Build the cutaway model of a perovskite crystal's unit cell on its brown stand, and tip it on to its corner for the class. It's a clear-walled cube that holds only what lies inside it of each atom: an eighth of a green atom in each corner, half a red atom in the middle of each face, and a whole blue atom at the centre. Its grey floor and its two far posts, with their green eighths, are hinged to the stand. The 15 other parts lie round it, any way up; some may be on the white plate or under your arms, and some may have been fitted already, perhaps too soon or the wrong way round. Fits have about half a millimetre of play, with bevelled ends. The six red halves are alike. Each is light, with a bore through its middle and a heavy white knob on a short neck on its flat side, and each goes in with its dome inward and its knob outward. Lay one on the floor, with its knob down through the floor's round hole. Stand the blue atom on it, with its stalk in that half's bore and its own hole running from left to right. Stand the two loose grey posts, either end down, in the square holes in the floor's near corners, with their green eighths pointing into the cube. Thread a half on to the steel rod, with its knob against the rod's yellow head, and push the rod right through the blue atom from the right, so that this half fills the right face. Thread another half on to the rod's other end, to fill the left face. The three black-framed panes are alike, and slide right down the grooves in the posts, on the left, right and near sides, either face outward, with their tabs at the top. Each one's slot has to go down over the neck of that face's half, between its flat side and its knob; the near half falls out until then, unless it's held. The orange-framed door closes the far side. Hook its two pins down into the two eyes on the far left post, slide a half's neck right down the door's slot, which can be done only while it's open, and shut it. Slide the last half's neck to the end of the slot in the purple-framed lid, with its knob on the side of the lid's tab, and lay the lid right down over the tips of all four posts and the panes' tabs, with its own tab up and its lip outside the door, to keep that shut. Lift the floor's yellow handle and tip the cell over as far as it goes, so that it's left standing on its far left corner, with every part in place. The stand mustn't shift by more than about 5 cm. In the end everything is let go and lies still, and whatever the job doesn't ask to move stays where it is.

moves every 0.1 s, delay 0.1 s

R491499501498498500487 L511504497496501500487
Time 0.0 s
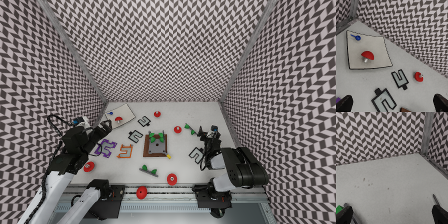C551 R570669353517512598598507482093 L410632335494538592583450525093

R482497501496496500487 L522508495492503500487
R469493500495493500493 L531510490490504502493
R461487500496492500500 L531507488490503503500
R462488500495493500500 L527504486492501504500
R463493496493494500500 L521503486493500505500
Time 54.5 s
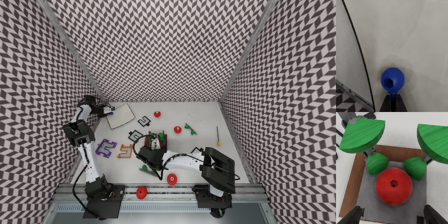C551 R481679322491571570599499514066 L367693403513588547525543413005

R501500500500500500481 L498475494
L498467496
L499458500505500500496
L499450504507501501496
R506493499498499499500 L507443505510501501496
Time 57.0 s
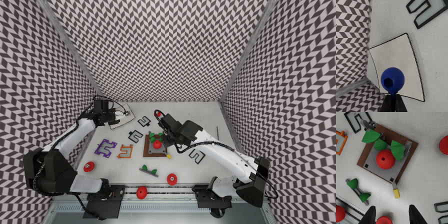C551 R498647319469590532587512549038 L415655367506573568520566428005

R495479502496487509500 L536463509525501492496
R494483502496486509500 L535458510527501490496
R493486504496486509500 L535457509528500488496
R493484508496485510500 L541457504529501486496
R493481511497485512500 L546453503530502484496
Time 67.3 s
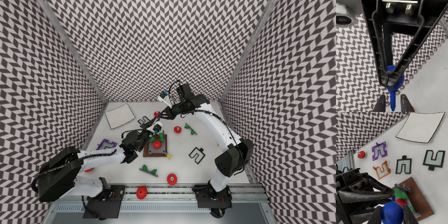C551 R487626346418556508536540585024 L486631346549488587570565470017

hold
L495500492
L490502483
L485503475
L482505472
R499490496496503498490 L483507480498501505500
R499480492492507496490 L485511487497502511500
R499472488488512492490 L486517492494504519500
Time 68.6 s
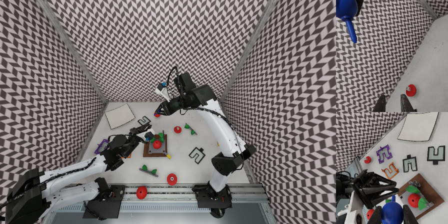C551 R486610337425564514552546571024 L474635336556509583547578459017

R500531500485519484490 L487546492481516525500
R499530502487518485490 L486544489480517522500
R498533505489518486490 L486543485479517518500
R497535507490519486490 L485543482478517515500
R496539507490519485490 L484542479476517511500
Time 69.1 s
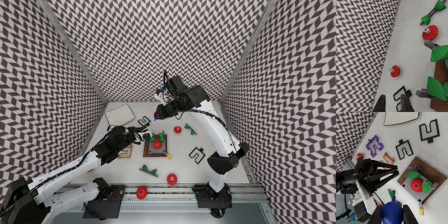C551 R485616335437576516570546554024 L466648336559540570520577439017

R495543507491519484490 L484540477474517508500
R495549508491519483490 L484538475473517504500
R496552508492519483490 L485536472472517501500
R497551508494519483490 L486533469472516497500
R496550509496519484490 L488528467472515494500
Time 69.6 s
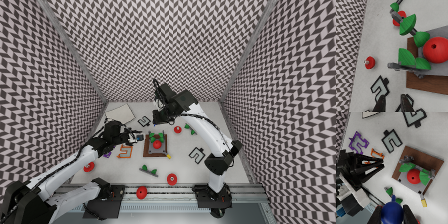C551 R483628333454587517585538536024 L457659333564560549507559419017

R495549509498519485490 L490522467472514489500
R495549509499519485490 L491518468473512486500
R495549509500518486490 L492514469474510483500
R496548509502518486490 L493510470476509480500
R497548507503516487490 L494507473477507478500
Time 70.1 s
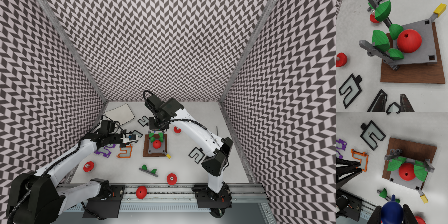C551 R481643331470594519595526520024 L450666327573562528506535407017

R498548506503515487490 L495505476479505476500
R498545506503513488490 L496504479480503476500
R499543506503512488490 L496504480482501476500
R501540505504510489490 L497505481483499477500
R503538504504509490490 L498505480484499478500
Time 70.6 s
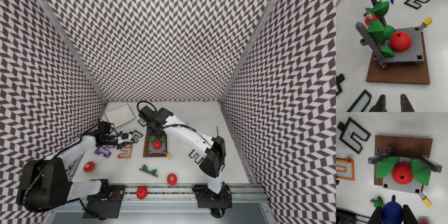C551 R479655329483596522598515509024 L445670326584550520512519403017

R504535504503507491490 L499506480484498479500
R504531505503506491490 L499506481485498480500
R504525506503505492490 L501503481486498483500
R504526505503504493490 L504500483489499486500
R505527505502503493490 L506497484490500488500
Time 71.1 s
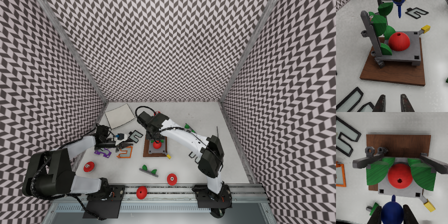C551 R479662328487596523599512505024 L442673325589541520517510402017

R505526505502503494490 L505497485491500489500
R504521505503503494490 L505497485491500490500
R504521505503503494490 L505498485491500490500
R505522505502503494490 L504498487491500492500
R505522504502502494490 L503498491493500494500
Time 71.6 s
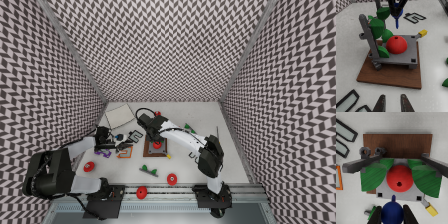C551 R479665329488596524599511504024 L443673323591537519518506402017

R506521504502502494490 L502497495496500496500
R506521504502502494490 L501498497498500498500
R506518504502502494490
R506516504502502494490
R506515504502502494490
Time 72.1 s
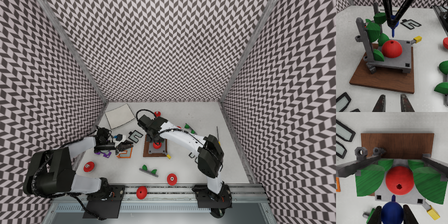C551 R479667329488596524599511504024 L444672321593534517518501402017

R506515504502502494490
R506515503502502494490
R506513503501502494490
R504510502501502496490
R502505501
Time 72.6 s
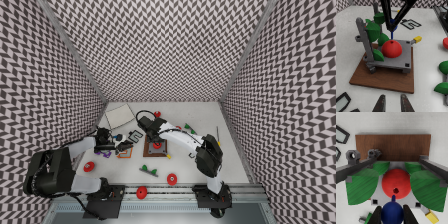C551 R480670329492597525600507503024 L444672321593534517518501402017

hold
hold
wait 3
R500498501499500499490
R500498502498500498490
R500500502
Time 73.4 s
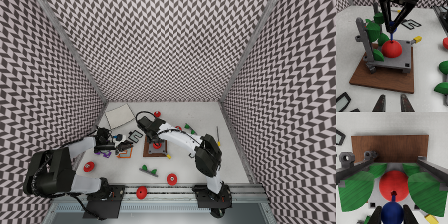C551 R480671330494596526600506502024 L444672321593534517518501402017

R500503502
R502505501
R502506500
R501509501
R501512501
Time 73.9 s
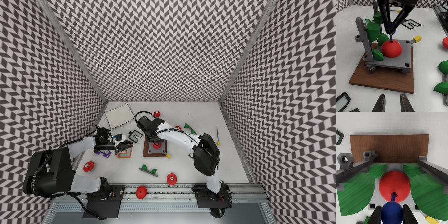C551 R480673330495597525600504502024 L444672321593534517518501402017

R501509501
R500510501
R500510501
R500509502
R501510501
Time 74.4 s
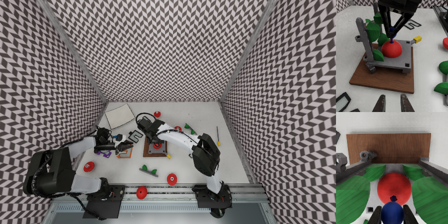C551 R480676330495597525600504502024 L444672321593534517518501402017

R500510501
R501510501
R500507502
R500505501
R501504501
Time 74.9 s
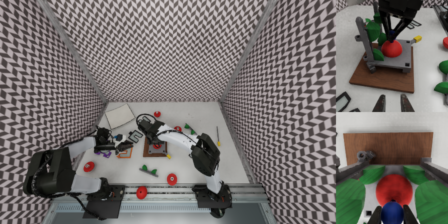C551 R480678330495597525600504502024 L444672321592534517518501402017

R501503501
R501503501
R501503501
R501502500
R500502500
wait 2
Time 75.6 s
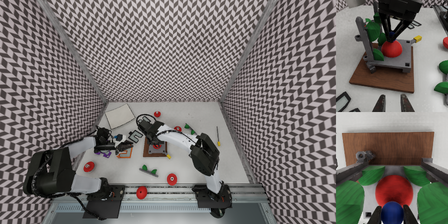C551 R480678330496597525600504502024 L444672321592534517518501402017

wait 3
R500500499500500501514
R500500499500500501513
R500499500500500501510
R503498501
R502497502
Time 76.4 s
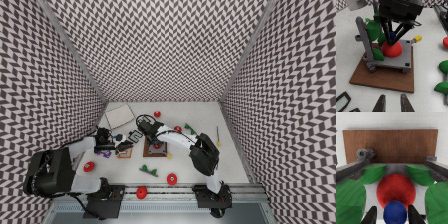C551 R479679329495597524600505503036 L444672321592534517518501402017

R502497502
R502492500
R502486498
R503470494
R503454490
R500455493
R501465494
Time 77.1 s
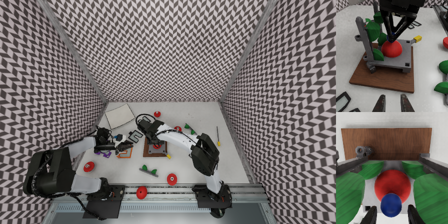C551 R480675328496597523600503503036 L444672321592534517518501402017

R502479494
R501486495
R499487496
R498486497
R497486498
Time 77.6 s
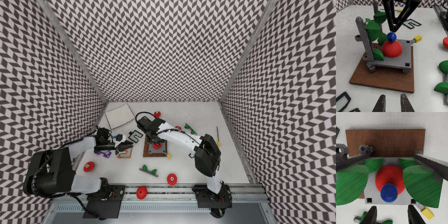C551 R482671327497597522600503502036 L444672321592534517518501402017

R496487499
R497491500
R499497500
hold
R500503500
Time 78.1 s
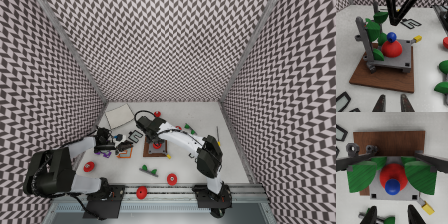C551 R481667327495597525600505502036 L444672321592534517518501402017

R500503500
R500502500
R500502500
R500502500
R500502500
R500502500
R500502500
R515499498499497498500
R529495495499496496500
R528495495499496496500
R534491495500494496500
R539493495500492495500
R547497493500491493500
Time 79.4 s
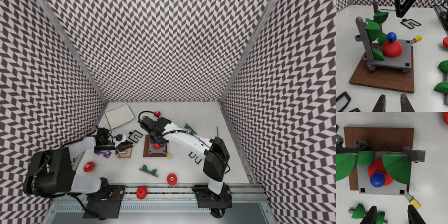C551 R489665325497597524600502506036 L444672321592534517518501402017

R536497496500493494500
R536498499500489493500
R539502501500486491500
R548506502499484489500
R547506511499483489500
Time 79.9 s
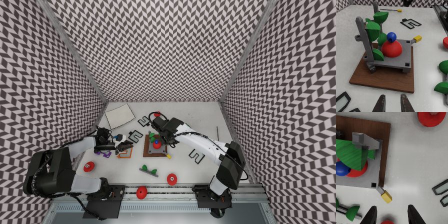C551 R504664323501597524598495517036 L444672321592534517518501402017

R542506520499483489500
R539509526499483489500
R527510519498486491500
R521512523498486492500
R517514530497486492500
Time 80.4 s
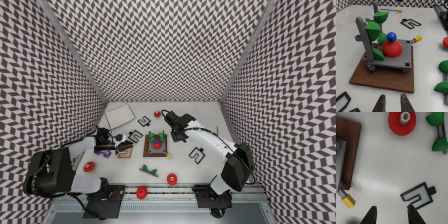C551 R519665331508597525594485531036 L444672321592534517518501402017

R518517538497486491500
R513514534498489493500
R512513534498489494500
R513512536498489495500
R516516542498490494500
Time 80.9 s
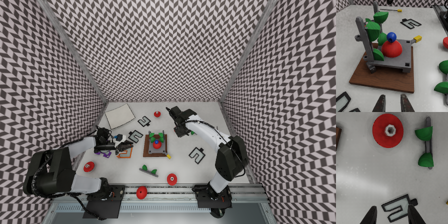C551 R526669343513596523587478544036 L444672321592534517518501402017

R514516534498492495500
R516518531497492495500
R517520531497491495500
R520522534498492495500
R518521529498493496500
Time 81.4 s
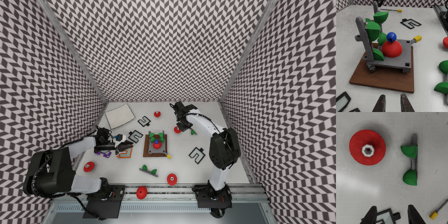C551 R532673354516596523583474550036 L444672321592534517518501402017

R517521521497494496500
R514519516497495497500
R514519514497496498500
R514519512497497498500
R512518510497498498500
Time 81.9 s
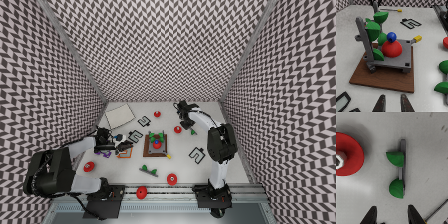C551 R539679361519596521579472555036 L444672321592534517518501402017

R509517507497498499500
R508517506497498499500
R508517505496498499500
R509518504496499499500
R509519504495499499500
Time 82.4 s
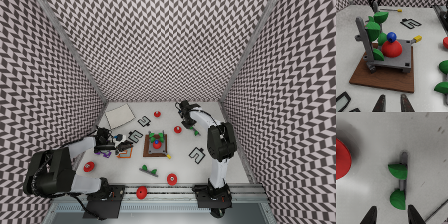C551 R542682363520596521578472556036 L444672321592534517518501402017

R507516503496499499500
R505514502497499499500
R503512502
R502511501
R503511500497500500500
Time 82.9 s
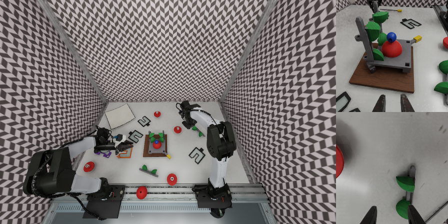C551 R543683364520596520577471557036 L444672321592534517518501402017

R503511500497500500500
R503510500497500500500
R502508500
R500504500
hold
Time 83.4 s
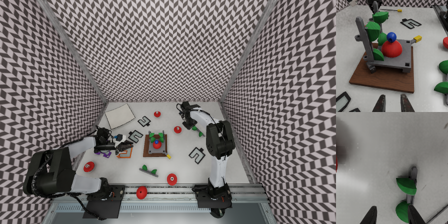C551 R544686364521596518577472557036 L444672321592534517518501402017

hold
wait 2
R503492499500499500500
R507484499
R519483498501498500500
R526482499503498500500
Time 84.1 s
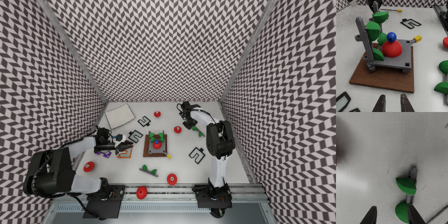C551 R545686364521596517577473558036 L444672321592534517518501402017

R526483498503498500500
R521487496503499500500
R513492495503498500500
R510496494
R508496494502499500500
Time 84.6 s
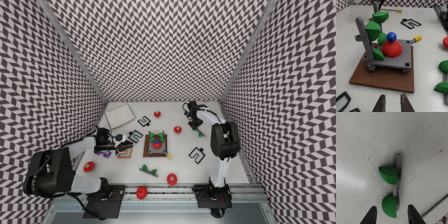C551 R554686362522596516576473559036 L444672321592534517518501402017

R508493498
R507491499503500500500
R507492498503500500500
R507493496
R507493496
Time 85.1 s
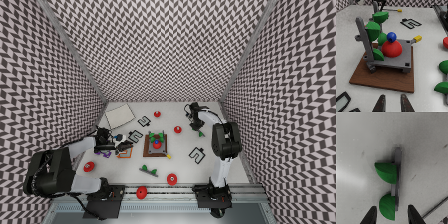C551 R557688361522596515576474559036 L444672321592534517518501402017

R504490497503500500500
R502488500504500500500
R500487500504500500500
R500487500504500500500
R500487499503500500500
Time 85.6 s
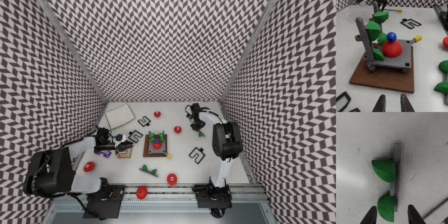C551 R559689361522596515576474559036 L444672321592534517518501402017

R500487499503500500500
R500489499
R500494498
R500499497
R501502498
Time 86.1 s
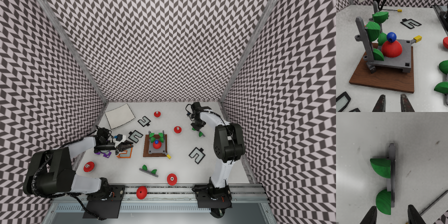C551 R559685361522596518577472558036 L444672321592534517518501402017

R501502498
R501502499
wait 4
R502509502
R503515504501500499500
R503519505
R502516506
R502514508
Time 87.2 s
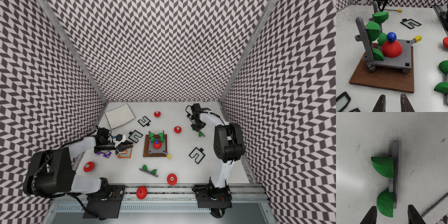C551 R559688360522596518576471558036 L444672321592534517518501402017

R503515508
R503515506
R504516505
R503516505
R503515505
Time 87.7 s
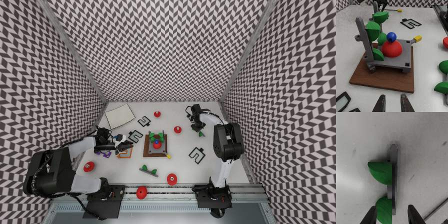C551 R560690362522596519576471558036 L444672321592534517518501402017

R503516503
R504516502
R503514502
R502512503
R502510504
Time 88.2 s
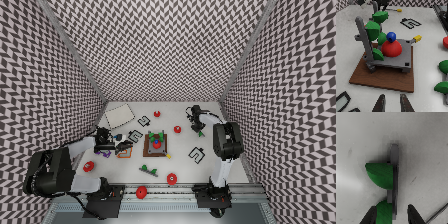C551 R560693362522596519576471558036 L444672321592534517518501402017

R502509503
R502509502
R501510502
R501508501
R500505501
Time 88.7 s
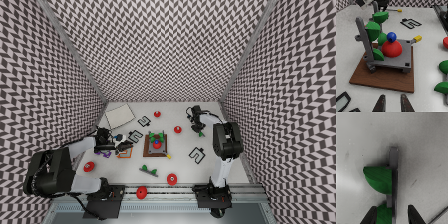C551 R561694362523596519576471558036 L444672321592534517518501402017

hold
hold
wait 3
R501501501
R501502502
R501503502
